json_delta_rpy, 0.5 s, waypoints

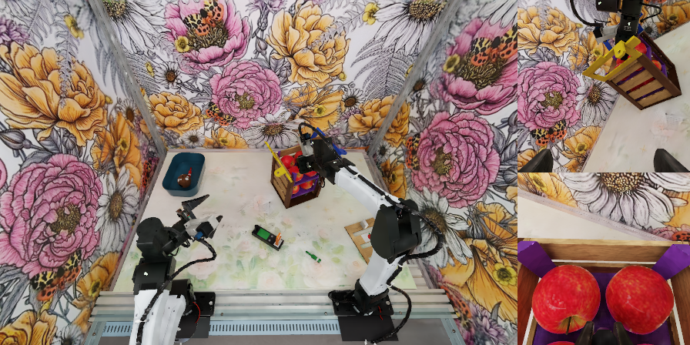R 492 -119 209, 72 31 -62, 39 -92 0, 16. L 209 198 295, 73 -69 -4, -48 -46 -75, 77. Camera -138 63 879, 64 -1 -77, 0 -100 1

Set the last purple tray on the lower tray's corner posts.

{"right": {"position": {"x": -0.9, "y": -2.2, "z": -15.6}, "rotation": {"roll": 0.6, "pitch": -1.7, "yaw": -0.5}, "grip": 0.10}, "left": {"position": {"x": 0.0, "y": 0.0, "z": 0.2}, "rotation": {"roll": 0.1, "pitch": -0.1, "yaw": 0.0}, "grip": 0.83}}
